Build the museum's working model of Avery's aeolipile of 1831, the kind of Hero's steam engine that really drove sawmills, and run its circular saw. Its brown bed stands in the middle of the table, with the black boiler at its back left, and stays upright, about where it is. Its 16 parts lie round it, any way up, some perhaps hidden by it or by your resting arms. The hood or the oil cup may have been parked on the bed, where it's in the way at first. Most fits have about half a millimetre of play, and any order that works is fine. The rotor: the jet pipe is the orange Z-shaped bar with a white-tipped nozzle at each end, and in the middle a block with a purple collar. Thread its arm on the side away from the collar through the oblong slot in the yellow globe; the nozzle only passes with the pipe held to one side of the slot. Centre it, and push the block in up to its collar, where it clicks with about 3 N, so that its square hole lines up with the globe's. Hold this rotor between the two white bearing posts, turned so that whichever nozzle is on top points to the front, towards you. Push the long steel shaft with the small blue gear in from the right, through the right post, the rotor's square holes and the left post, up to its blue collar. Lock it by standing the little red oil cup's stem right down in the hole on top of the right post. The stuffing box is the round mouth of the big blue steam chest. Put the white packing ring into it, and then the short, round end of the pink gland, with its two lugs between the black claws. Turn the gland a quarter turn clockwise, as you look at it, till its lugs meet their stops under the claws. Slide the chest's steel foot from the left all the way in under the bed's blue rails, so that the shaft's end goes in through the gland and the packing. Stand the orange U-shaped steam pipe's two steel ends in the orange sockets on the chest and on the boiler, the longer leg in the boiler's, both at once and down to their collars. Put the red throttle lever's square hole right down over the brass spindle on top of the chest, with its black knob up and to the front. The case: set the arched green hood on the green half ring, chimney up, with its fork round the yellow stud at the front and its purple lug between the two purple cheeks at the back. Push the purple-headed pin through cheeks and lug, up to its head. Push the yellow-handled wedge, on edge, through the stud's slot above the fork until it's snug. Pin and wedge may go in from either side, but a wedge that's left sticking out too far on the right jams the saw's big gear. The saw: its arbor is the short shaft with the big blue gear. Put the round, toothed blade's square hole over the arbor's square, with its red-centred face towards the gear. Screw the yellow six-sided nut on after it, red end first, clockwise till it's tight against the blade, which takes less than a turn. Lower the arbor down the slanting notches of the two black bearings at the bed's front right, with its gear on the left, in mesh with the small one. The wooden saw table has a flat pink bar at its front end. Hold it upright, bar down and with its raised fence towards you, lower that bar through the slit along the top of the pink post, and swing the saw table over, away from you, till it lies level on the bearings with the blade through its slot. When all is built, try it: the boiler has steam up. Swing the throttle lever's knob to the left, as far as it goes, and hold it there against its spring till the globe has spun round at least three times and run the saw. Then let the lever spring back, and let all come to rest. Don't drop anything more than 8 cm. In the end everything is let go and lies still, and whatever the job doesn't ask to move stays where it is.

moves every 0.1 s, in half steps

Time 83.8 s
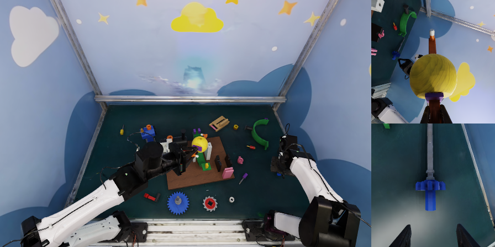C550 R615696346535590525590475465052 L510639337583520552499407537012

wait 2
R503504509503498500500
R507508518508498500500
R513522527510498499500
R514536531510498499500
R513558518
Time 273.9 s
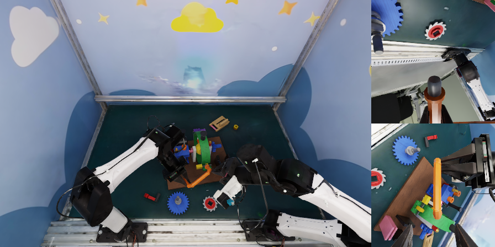C550 R527652318439573529440433543049 L503672318558571460578466553013

R499502507507502499500 L516500490482488498490
R499502507507502499500 L509500494489494497490
R499502507 L507500493492496494490
R500502506 L504500493493498496490
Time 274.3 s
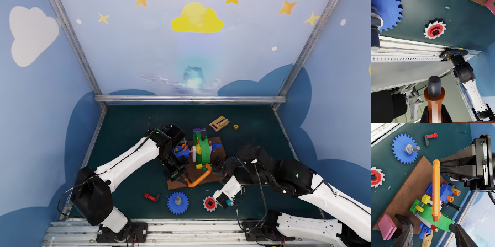C550 R527652319439573531440432542049 L504672318559570460576469558013

L504500493493500496490
L501500493496500496490
L501500496
hold
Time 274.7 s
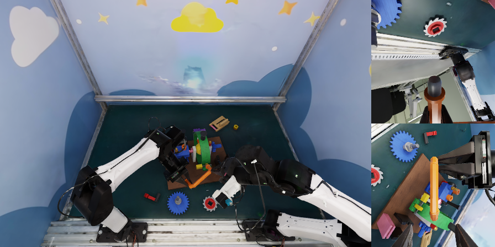C550 R527653319440573532440432542049 L504672318560568458575469558013

hold
hold
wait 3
R494500503
R489500506500500503500
